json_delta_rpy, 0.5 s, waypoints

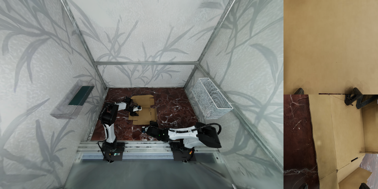R 176 -37 72, 72 27 -64, 67 -3 74, 56. L 331 97 16, 1 -68 -74, -100 -1 0, 55. Camera -116 47 878, 64 0 -77, 0 -100 -1

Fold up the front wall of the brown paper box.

{"right": {"position": {"x": 9.5, "y": 8.7, "z": -37.5}, "rotation": {"roll": -12.0, "pitch": -2.3, "yaw": 12.3}}, "left": {"position": {"x": -2.7, "y": 3.8, "z": -5.7}, "rotation": {"roll": 1.5, "pitch": 0.9, "yaw": 0.5}}}
